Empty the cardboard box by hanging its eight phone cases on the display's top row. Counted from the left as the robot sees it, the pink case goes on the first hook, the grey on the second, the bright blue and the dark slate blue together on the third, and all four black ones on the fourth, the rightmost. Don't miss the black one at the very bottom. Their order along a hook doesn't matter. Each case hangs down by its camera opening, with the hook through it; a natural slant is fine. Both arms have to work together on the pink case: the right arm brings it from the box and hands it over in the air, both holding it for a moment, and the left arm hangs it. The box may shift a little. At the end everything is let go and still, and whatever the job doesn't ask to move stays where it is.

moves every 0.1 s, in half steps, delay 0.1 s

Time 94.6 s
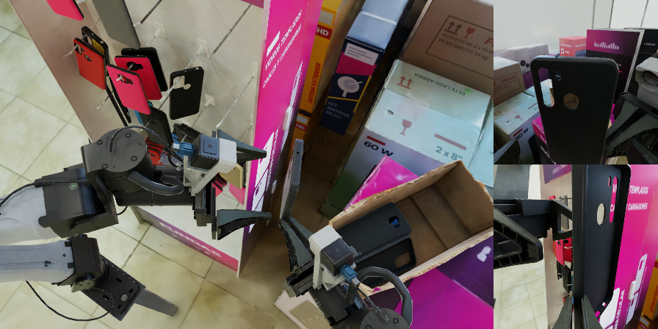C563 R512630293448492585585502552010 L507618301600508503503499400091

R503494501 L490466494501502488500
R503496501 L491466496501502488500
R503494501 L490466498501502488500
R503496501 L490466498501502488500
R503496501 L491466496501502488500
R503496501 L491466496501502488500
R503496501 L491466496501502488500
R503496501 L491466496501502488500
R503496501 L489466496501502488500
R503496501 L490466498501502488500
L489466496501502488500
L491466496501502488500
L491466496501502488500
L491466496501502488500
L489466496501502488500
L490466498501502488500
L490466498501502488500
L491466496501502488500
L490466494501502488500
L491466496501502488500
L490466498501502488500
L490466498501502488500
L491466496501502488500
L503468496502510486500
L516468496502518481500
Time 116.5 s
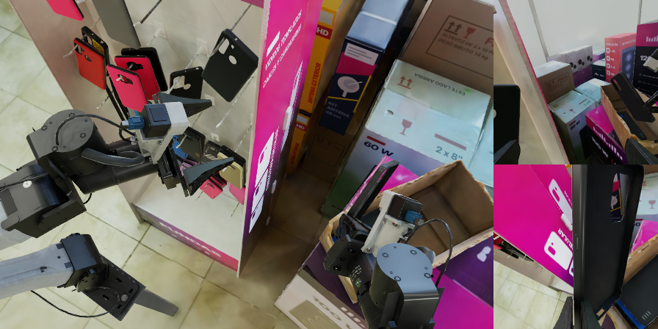C563 R538644297491547588592539489009 L491613319594505532531516406091

R439452486539458489500 L521496443481552498500
R439450486542458490500 L521492443482550496500
R438450484542458490500 L518492442482550496500
R436450480542456490500 L514490444483550497500
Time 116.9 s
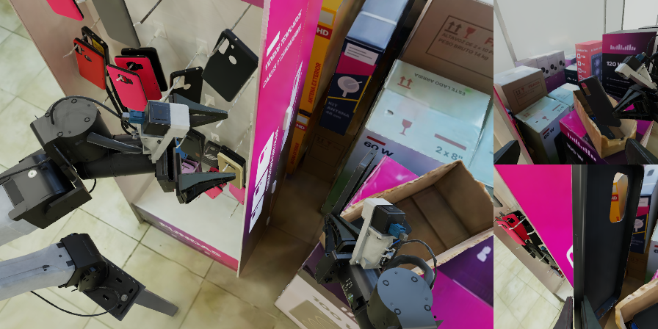C563 R531640296476529593593533514009 L494612312599504509509509401091

R436450480542456490500 L522492446483548497500
R436452480539456489500 L531496446483544497500
R451462482528466493500 L523502457485532501500
R454468485525468492500 L523510466488520504500
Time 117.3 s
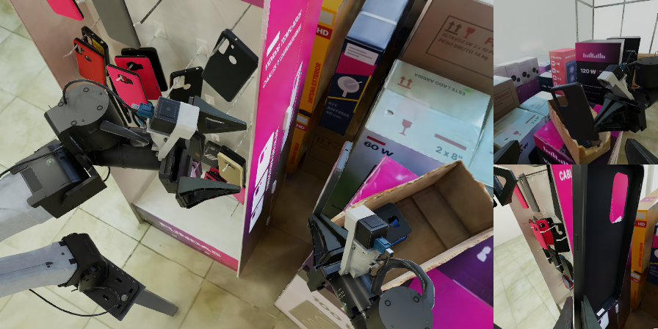C563 R523635295460512591590522537009 L499610306599501488488503401091

R457472486526470494500 L525508474492512502500
R458472488524472495500 L528504479496508500500
R468480489516478496500 L520506490494504501500
R472478489514480497500 L518506496
